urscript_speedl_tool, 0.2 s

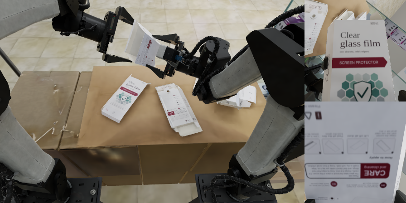R 3 351 437, -92 -9 37, 33 -70 64, 82. L -49 317 427, 88 46 10, 30 -71 64, 94. Camera 550, 1 82 58, 100 -2 0

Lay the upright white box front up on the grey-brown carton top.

speedl(in_tool([0.000, 0.000, 0.000, 0.00, 0.00, 0.00]), a=5) # right
rq_move(48) # right
speedl(in_tool([-0.002, 0.002, 0.001, 0.00, 0.00, 0.00]), a=5) # left
rq_move(0) # left
